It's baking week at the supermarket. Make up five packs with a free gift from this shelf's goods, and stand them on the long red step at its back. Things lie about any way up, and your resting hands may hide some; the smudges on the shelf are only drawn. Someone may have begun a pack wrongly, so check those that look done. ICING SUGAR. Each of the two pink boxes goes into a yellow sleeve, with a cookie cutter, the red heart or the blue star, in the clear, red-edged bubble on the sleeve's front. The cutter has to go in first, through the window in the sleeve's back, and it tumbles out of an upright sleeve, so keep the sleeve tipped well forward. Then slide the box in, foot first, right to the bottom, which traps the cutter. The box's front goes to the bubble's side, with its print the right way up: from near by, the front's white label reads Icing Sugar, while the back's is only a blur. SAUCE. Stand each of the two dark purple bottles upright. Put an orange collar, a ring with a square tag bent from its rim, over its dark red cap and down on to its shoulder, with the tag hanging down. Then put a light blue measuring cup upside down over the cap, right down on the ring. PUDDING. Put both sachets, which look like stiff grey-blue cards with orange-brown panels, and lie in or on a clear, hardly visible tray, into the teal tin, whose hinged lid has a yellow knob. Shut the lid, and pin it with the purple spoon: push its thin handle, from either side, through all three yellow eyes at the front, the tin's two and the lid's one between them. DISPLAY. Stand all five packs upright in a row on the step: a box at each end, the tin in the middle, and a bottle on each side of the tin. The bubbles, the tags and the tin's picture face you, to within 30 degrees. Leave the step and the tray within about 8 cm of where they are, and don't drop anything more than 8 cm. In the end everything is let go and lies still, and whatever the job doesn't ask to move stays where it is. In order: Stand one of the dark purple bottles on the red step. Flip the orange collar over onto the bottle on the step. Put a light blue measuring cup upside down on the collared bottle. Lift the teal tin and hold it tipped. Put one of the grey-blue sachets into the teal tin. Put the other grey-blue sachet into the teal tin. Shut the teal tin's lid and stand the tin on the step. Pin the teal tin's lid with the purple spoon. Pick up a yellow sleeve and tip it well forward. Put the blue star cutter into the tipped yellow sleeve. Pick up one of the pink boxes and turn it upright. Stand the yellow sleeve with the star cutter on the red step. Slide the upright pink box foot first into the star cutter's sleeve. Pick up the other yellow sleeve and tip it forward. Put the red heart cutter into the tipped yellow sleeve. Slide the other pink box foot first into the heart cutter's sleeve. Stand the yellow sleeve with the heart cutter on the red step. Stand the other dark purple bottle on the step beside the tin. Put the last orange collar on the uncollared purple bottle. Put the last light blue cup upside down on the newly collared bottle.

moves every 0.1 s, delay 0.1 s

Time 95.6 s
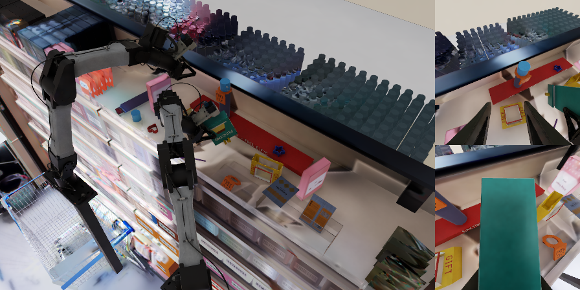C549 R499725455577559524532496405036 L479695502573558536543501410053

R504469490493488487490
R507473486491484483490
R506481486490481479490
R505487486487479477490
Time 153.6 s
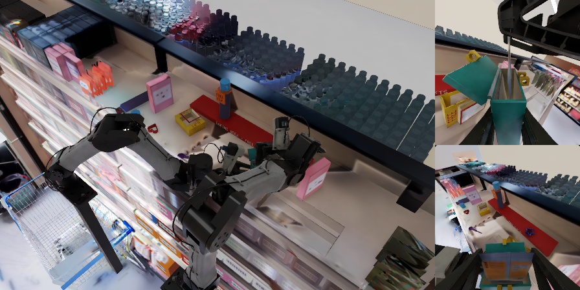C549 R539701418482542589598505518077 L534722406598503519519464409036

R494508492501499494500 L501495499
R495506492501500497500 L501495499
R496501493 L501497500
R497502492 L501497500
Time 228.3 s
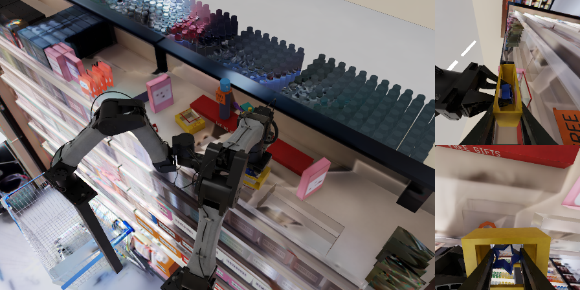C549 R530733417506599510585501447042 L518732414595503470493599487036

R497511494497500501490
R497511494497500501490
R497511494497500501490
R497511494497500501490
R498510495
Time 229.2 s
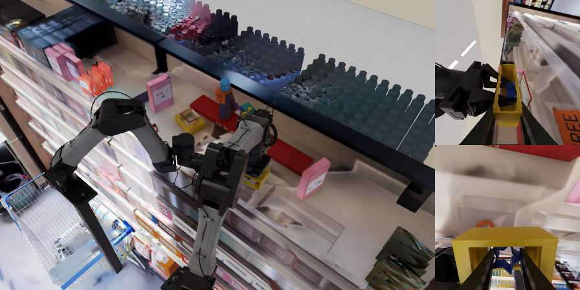C549 R529736416505600508585500447042 L518732414595503470493599487036

R500503500
R500503500
R500503500
R500502500
R499502500
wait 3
R499501500500500501514
R499500500500500501506
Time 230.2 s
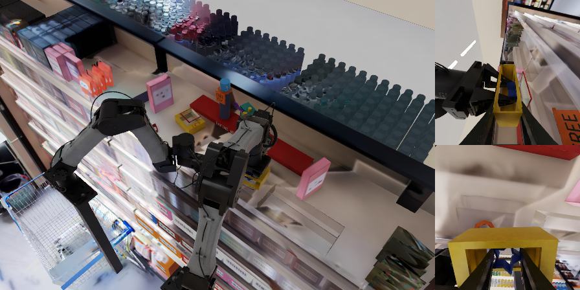C549 R530736416506600507585499447042 L518732414595503470492599487036

hold
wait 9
R499499501
R498499501500500500505
R498498501500500500505
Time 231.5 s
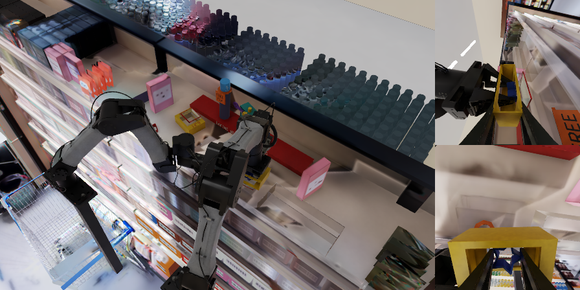C549 R530736416506600507585499447042 L518732414595503470492599487036

R498498501500500500505
R498498502500500500505
R498498502501500499505
R498498502501500499505
R498498501500500500505
R498498501500500500505
R498498502500500500505
R498498502501500499505
R499498503501500499505
R498498501500500500505
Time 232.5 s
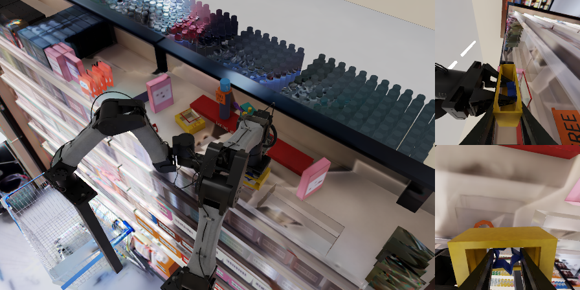C549 R530736415506600507584498446042 L518732414595503470492599487036

R498498502501500500505
R499498502501500500505
R498498502501500501505
R498499501501500501505
R498499501501500501505
R499499501500500500505
R501500500500500500505
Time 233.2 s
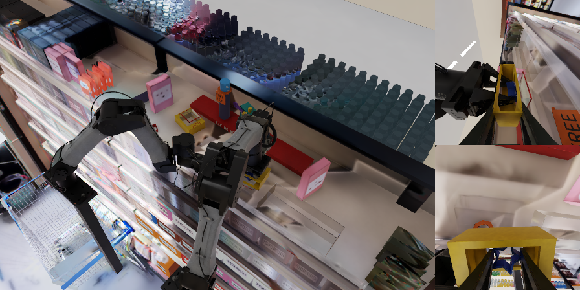C549 R530736415507600506584498446043 L518732414595503470492599487036

R501498500500500500505
R500499498
R500498498
R500498498
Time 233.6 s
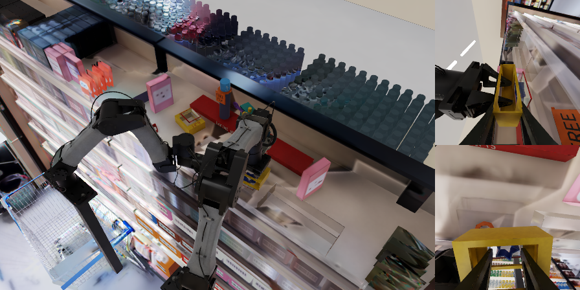C549 R530735416507599507583498445046 L518732414595504470492599487036

R500498498
R500499498
R500499498
R500499498
R500499498
R500499498
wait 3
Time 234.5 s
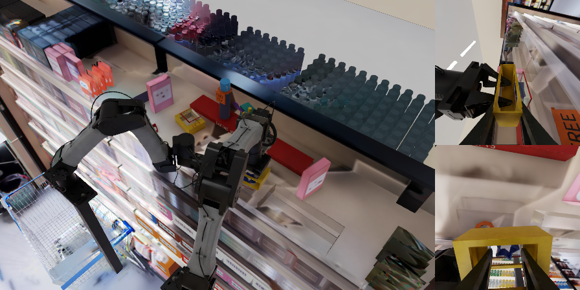C549 R530735416507600507583498445047 L518732414595504470492599487036

R501498501500499500500
R502496503501500499500
R505481506
R508467508502502499500
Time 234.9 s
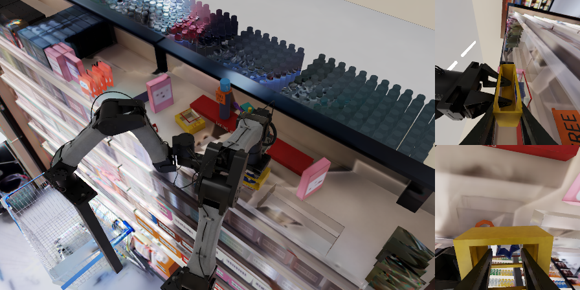C549 R528731415505600505584499446047 L518732414595503469493599487036

R514458508504503497500
R522460503503504495500
R533477491505508491500
R544491485509511486500
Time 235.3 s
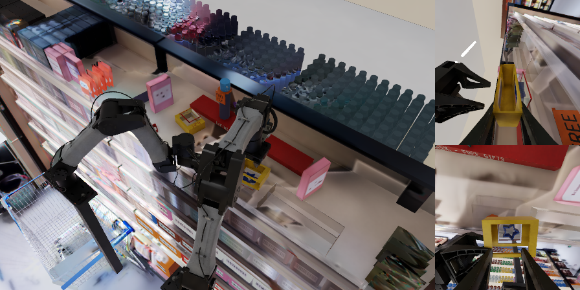C549 R529721418507599511584501446047 L518732414595503470493599487036

R552498476512514483500
R556495468513516481500
R557493468514516481500
R556495468513517481500
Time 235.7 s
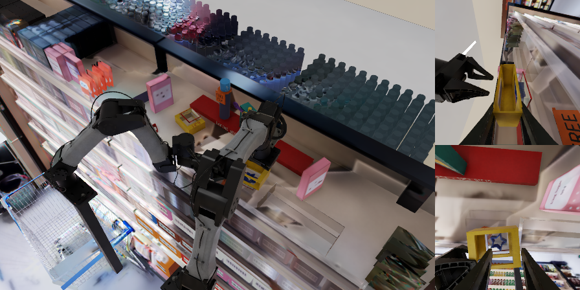C549 R543721414523593529578500437047 L518732414595503470493599487036

R555498467512517482500
R553500466511517482500
R553499467511517482508
R549497468511516483508
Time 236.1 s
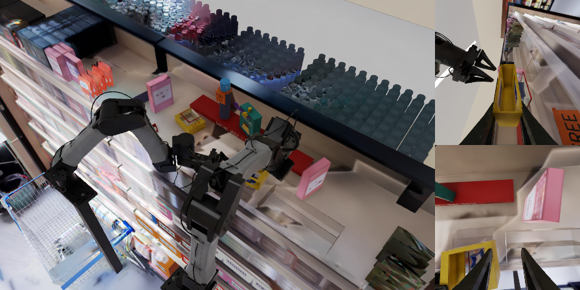C549 R556721409541581541570501428053 L518732414595503470493599487036

R540497471507514487500
R534501477504511490500
R531502484503510492500
R530504486502509493500
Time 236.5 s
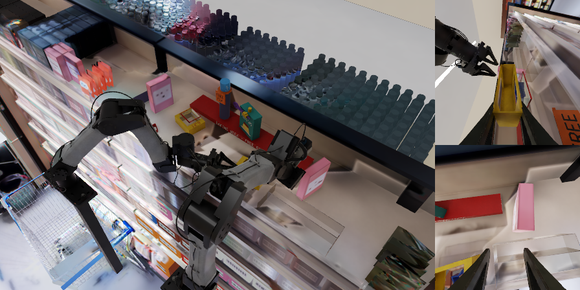C549 R563721408550574545566502425055 L518732414595503470493599487036

R528507485501509494500
R523511484499509496500
R521515484497508498500
R521516486497508498500
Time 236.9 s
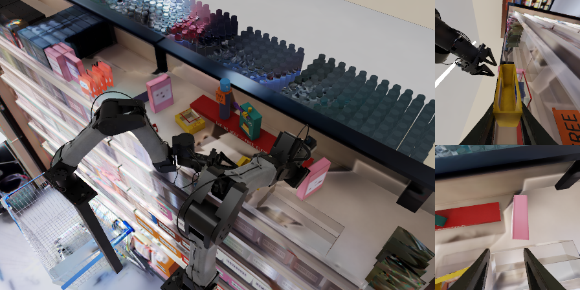C549 R565720409552571547565502424055 L518732414595503470493599487036

R522515487498508497500
R523513488498508497500
R522513488498508498500
R521511486498508498500
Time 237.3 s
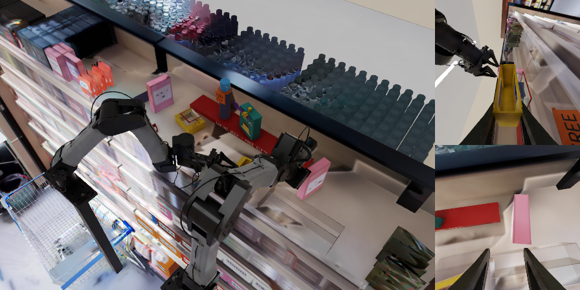C549 R567723410552572547565502424055 L518732414595503470492599487036

R520507486498508497500
R520503486499508497500
R519503486499508497500
R519503486499508497500
R519503486499508497500
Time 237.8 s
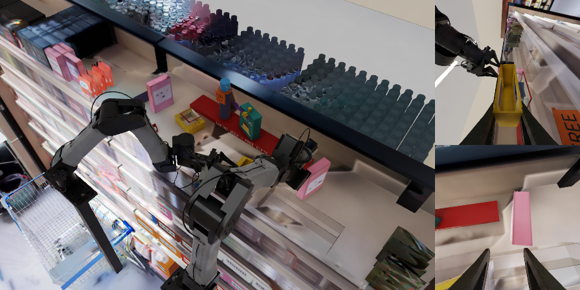C549 R569724409554571546564502423055 L518732414595503470492599487036

R515504487498506498500
R509504491498504499500
R504503496
R501502498
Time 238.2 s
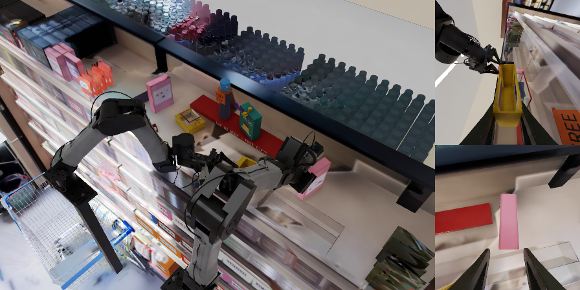C549 R572725406556571542560499420055 L518732414595503470492599487036

R500501500
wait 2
R500501500
R501502500
R505508503
R508512506
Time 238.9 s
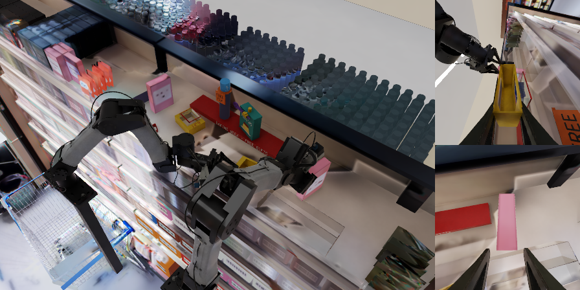C549 R573726406557571541560499420055 L518732414595503470492599487036

R510515508
R512513510
R514508513
R515502514502498498500
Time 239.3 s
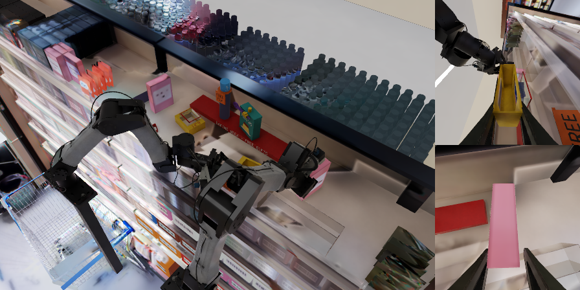C549 R575734407556573539559498419055 L518732414595503470492599487036

R513496514503498498500
R511493513503498498500
R510492514504498498500
R508491512504497498500
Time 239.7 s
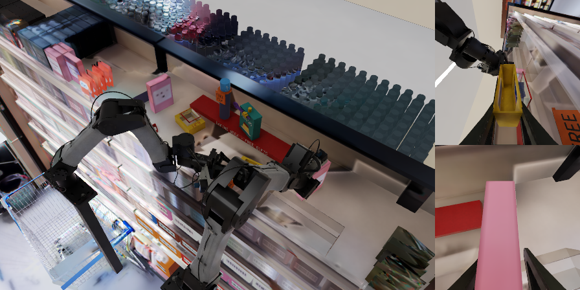C549 R578736409556573539559498419055 L518732414595503470492599487036

R505490510503497498500
R504489509503498498500
R504489509503498498500
R503490509503498499500
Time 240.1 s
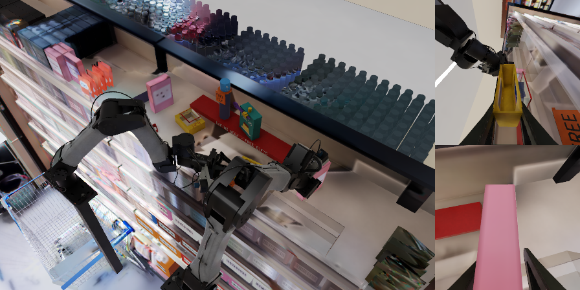C549 R579736409557572540559498419055 L518732414595503470492599487036

R503490509502498499500
R502491507502498499500
R501495504
R499500502
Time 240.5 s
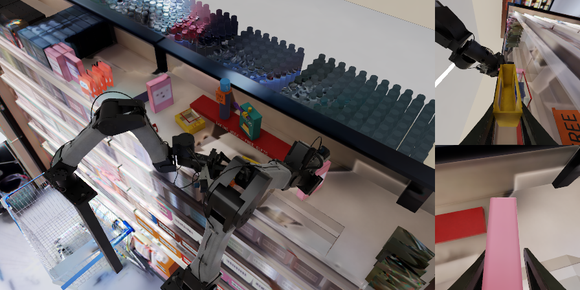C549 R580734411557570542560499420055 L518732414595503470492599487036

hold
R500500500500500500460
R500500500500500500460
R500500500500500500466
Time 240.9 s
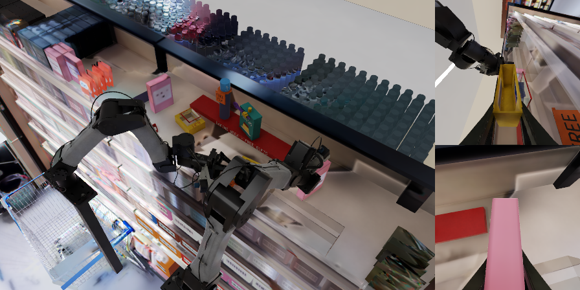C549 R579734412557570543560500420025 L518732414595503470492599487036

R500501500500500500477
R500501499500500500477
R500500499500500500477
R499495499
R499489499
R499489499
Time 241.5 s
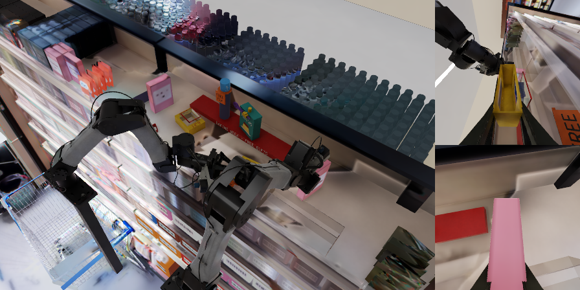C549 R579734412556571542560499420024 L518732414595503470492599487036

R499490499
R499490499
R499490499
R500490499
R500490499
R500490500
R500490500
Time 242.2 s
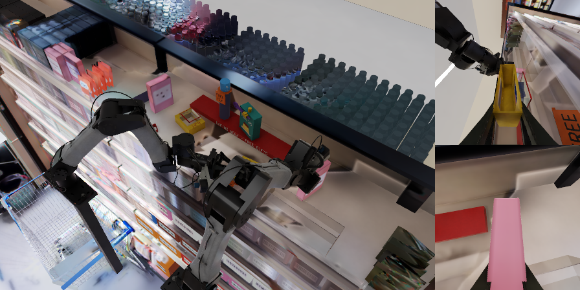C549 R579734411556572542560499420024 L518732414595503470492599487036

R500491500
R501492501
R501492501
R501493501
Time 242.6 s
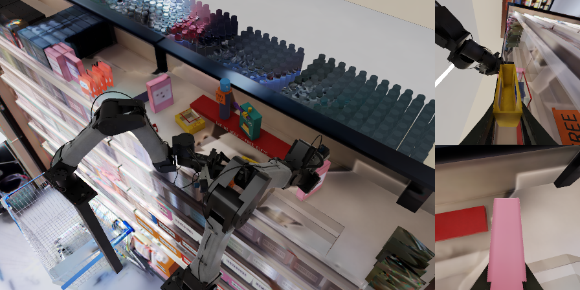C549 R579733411556571542561499420024 L518732414595503470492599487036

R501495501
R501498501
hold
hold
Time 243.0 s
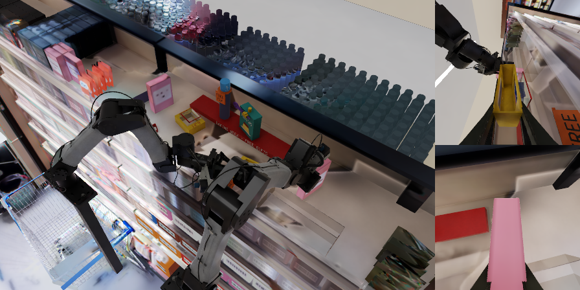C549 R579732411556571542561499420024 L518732414595503470492599487036

R501486501 L498486509500498499490
R502473501501500499490 L495472519500496499490
R502456503 L492454532500493498490
R503444504504500498490 L488442544500491497490
R501452506505500500490 L487451545500491498490
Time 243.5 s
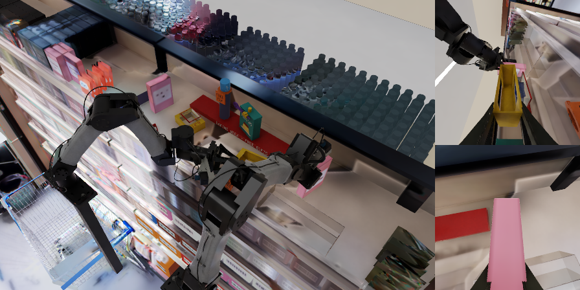C549 R579720411556571542561500421024 L517717424597501476496599487036

R499467507505500503490 L486465539500492500490
R497482506504500507490 L487478533499493502490
R497494504503501507490 L489491520499496503490
R495499507505502510490 L489490523499495502490
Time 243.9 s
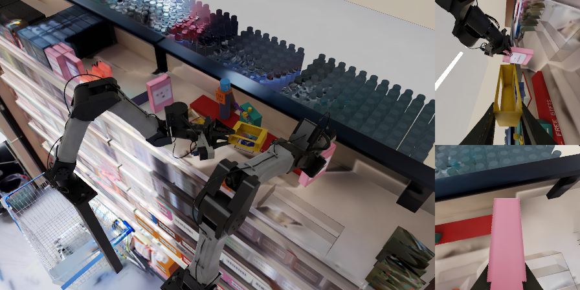C549 R578712412553572545562503421024 L515707434599501483497599486036

R492505509506502514490 L489488528499494502490
R490508511506502517490 L487483536500493501490
R494510510505502514490 L490485527500495500490
R493516511504502515490 L490485528500495499490
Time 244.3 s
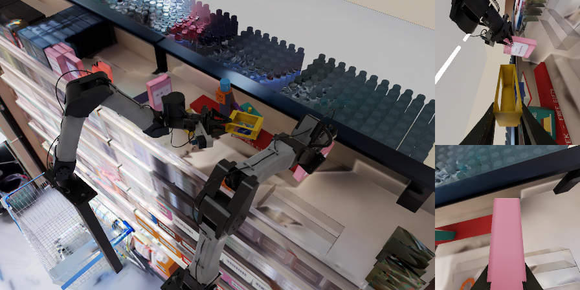C549 R575708414545574549560515421024 L512702445600502491496599486036

R489523511502502518490 L491487531500494500490
R486526513502503521490 L490484539500492500490
R490523511502503517490 L493483531500494499490
R489521512502503517490 L494483531501494497490
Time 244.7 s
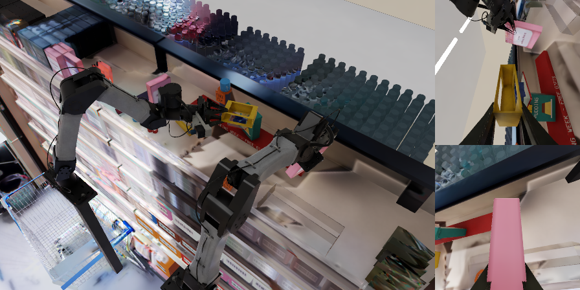C549 R572711416536579550556525421024 L509702454600505498494599484036

R486521512501503518490 L493486534501493497490
R484523514501503520490 L491490542501492499490
R487522512500502516490 L493492534500493499490
R484523513500503519490 L494495533501494498490
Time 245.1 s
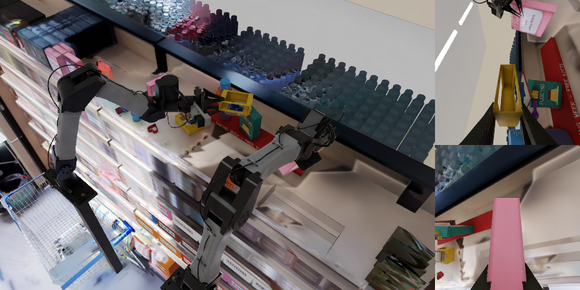C549 R568712418525582551549534420024 L506699467600505507497599484036

R479523514499504522490 L494501534501493499490
R480523515499504521490 L495503532500494499490
R474525518499504523490 L497506525500495500490
R468526520498505526490 L501509514
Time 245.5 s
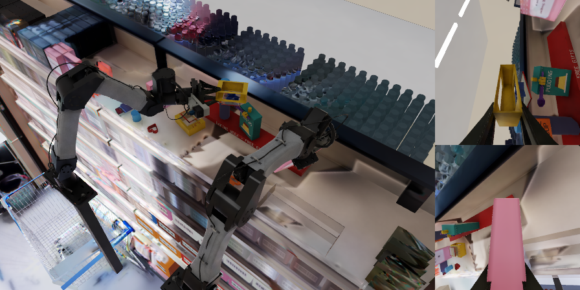C549 R565713419515585550540541418024 L504697474599503512499599485036

R462526522497506529490 L504511506
R460526523497507530490 L504511505
R459526522496508531490 L504512505
R458526521495509531490 L504512505
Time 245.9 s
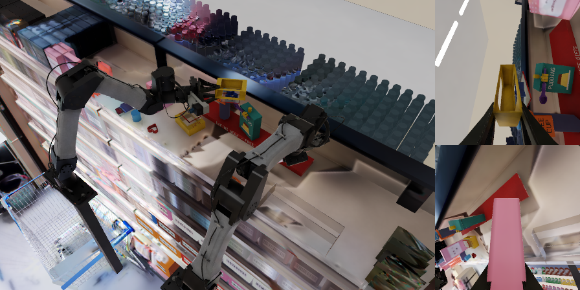C549 R554716424496588547524547415024 L504697475599503512499599485036

R457526521493509531490 L503510504
R456526521492509531490 L501506503
R455525522491509531490 L500500502
R454525521490510531490 L500498502
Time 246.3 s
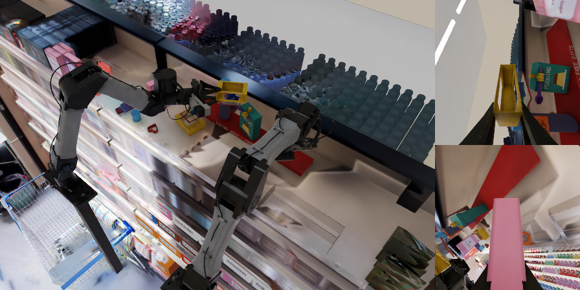C549 R543719429477587543504546411024 L505700475599504513498599484036

R453525521488510530490
R453524520487510530490
R453524521486511530490
R453524520485511530490
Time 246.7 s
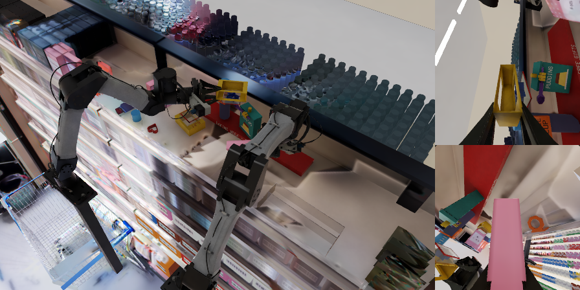C549 R532722434460583538486536408024 L505700476599504513498599484036

R452525520483511529490
R451525520482511529490
R452526519482510528490
R455526516482509526490
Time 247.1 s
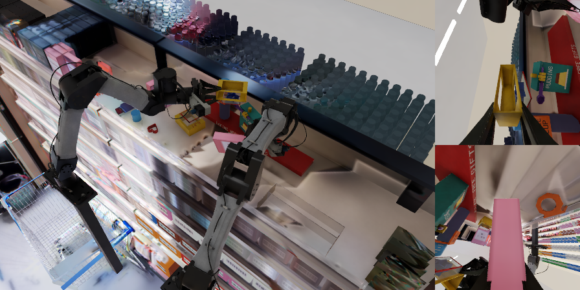C549 R519725440445577533471519406024 L505700476599504513498599484036

R465523511485507521490
R476527506488505515490
R483530502491503511490
R486533500492502509490
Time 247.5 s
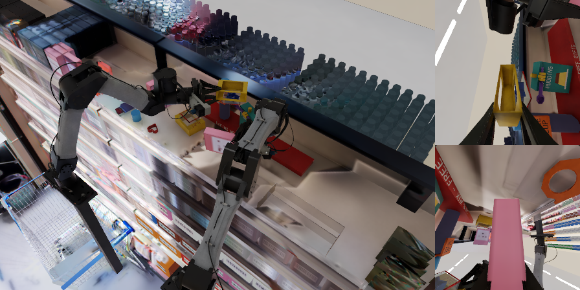C549 R514728444439573531464509407024 L505700476599504513498599484036

R485537498491501509490
R484534495490500509490
R485532496492500508490
R486534497492500508490
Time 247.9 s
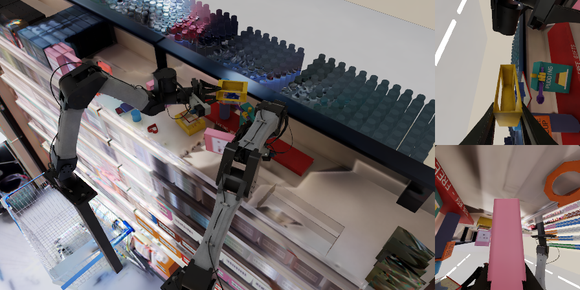C549 R514730444438572531464508407024 L505700476599504513498599484036

R485535496492500508490
R486533496493499508490
R486535496492499508490
R485531496493499508490
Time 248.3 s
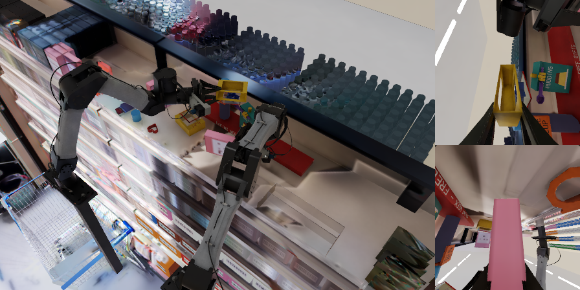C549 R514733444438572531463508407024 L505700476599504513498599484036

R486530496493499507490
R485528495492499508490
R485527495492499508490
R486527495492499507490
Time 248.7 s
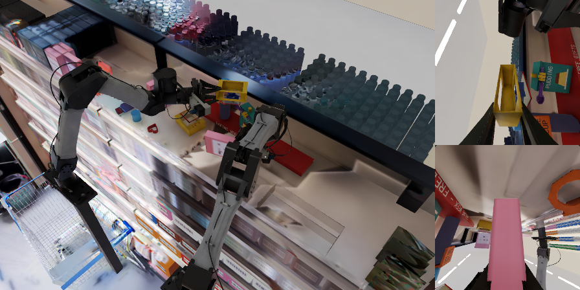C549 R514735445438572531463508407024 L505700476599504513498599484036

R485526495493499507490
R487521495494500506490
R491513496496500505490
R497505499498501502490
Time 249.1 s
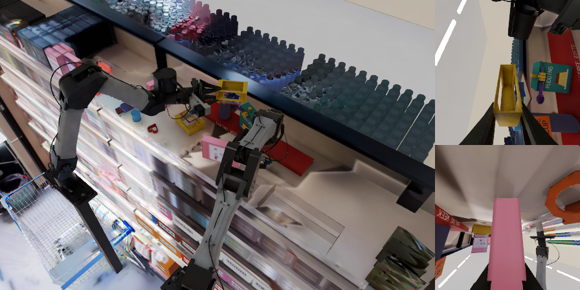C549 R510740443434570526464500407024 L505700476599504513498599484036

hold
hold
hold
hold
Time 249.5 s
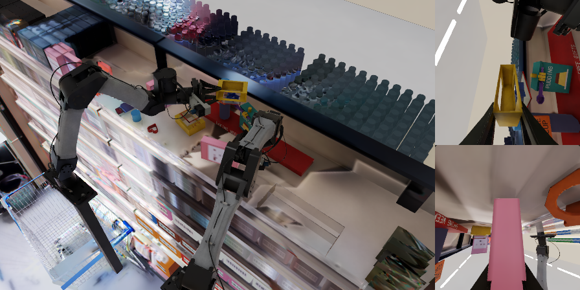C549 R510741443433570526463500407024 L505700476599504513498599484036

R500500499
R500503500
R500505500500500498490
R501502501
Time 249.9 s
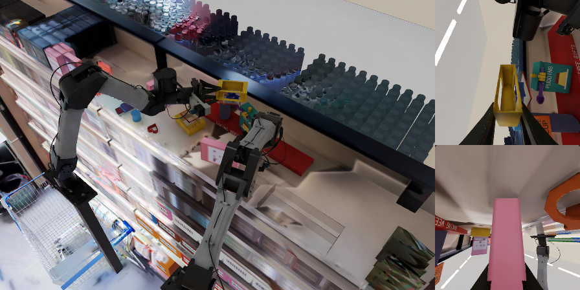C549 R510743443434570526463499407024 L505700476599504513498599484036

R501501500
R501501500
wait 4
R500501500500499498529
R500501500500499499529
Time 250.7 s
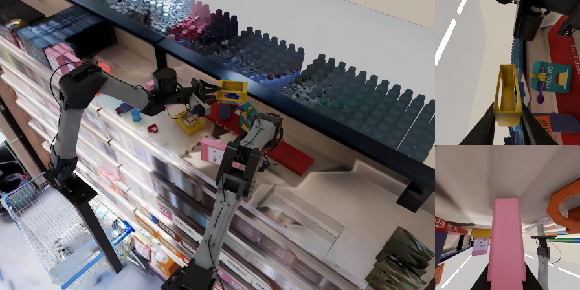C549 R510743443434570526463500407040 L505700476599504513498599484036

R501501500500499499522
hold
hold
hold
hold
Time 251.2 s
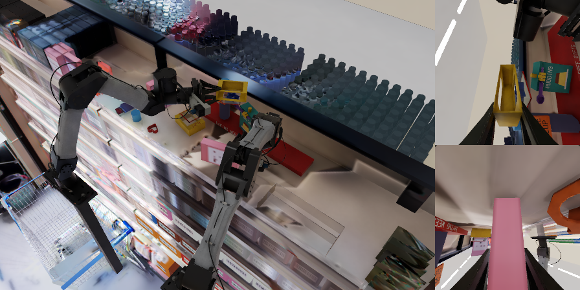C549 R510743443434570526463500407052 L505700476599504513498599484036

hold
hold
hold
R500502500
